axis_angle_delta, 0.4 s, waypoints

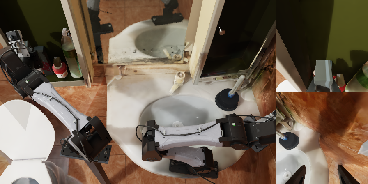R 97 -406 251, 49 -56 -67, -75 -67 0, 58. L 241 448 350, 87 37 -33, 41 -91 3, 16. Camera -271 -38 1051, 49 8 -87, 15 -99 0

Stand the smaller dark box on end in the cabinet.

right position: 0.0 0.0 0.0; rotation: -0.72 -0.49 0.50 0.1; gripper: 5.8
left position: 0.2 -0.1 3.0; rotation: 0.78 -0.62 -0.09 6.9; gripper: 0.9
